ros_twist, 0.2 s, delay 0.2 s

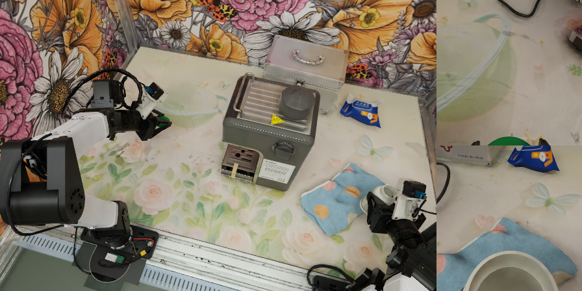R 234 -329 109, 90 18 -40, 18 -98 -4, 51. L 323 287 114, 62 -52 -59, -63 -77 2, 40. Camera -130 11 771, 52 12 -84, 25 -97 1

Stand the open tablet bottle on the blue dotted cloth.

right_twist: {linear: {x: -0.013, y: -0.072, z: -0.016}, angular: {x: -0.03, y: 0.00, z: 0.02}}
right_gripper: {position: 0.044}
left_twist: {linear: {x: 0.056, y: 0.067, z: -0.054}, angular: {x: -0.07, y: -0.06, z: 0.01}}
left_gripper: {position: 0.033}
